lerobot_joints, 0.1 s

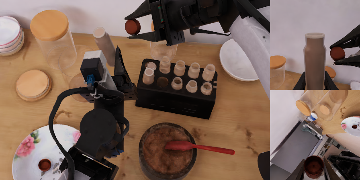R joints 12 115 125 -62 -48 95, 442 -12 324, 26 81 -52, -81 -10 -57, 31. L joints -35 87 41 56 -26 -8, 405 40 290, 98 -14 15, -17 -96 22, 29. Camera 41 42 799, 48 -7 -88, -14 -99 0
{"right_j1.pos": 11.5, "right_j2.pos": 114.6, "right_j3.pos": 125.1, "right_j4.pos": -62.4, "right_j5.pos": -47.5, "right_j6.pos": 95.2, "right_grip.pos": 34, "left_j1.pos": -35.0, "left_j2.pos": 87.0, "left_j3.pos": 40.8, "left_j4.pos": 55.7, "left_j5.pos": -26.4, "left_j6.pos": -8.4, "left_grip.pos": 32}

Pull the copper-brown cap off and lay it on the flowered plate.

{"right_j1.pos": 15.2, "right_j2.pos": 113.1, "right_j3.pos": 118.7, "right_j4.pos": -57.1, "right_j5.pos": -37.6, "right_j6.pos": 88.5, "right_grip.pos": 16, "left_j1.pos": -30.3, "left_j2.pos": 81.6, "left_j3.pos": 43.1, "left_j4.pos": 49.2, "left_j5.pos": -21.4, "left_j6.pos": -8.6, "left_grip.pos": 15}
